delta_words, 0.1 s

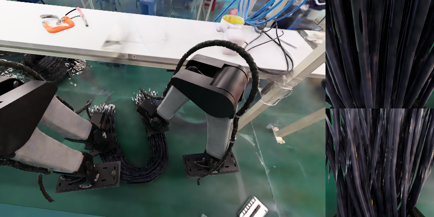R -8 643 284, -12 97 20, 94 5 33, 66. L -234 650 185, -4 99 10, 92 0 39, 66. Camera 706, 4 84 54, 100 -5 0

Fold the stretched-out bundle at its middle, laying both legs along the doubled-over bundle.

R left 6 up 4 away 9 tipaway 2 cw 1 tipleft 1 close 41 L right 8 up 3 away 20 tipaway 4 ccw 1 tipright 2 close 41
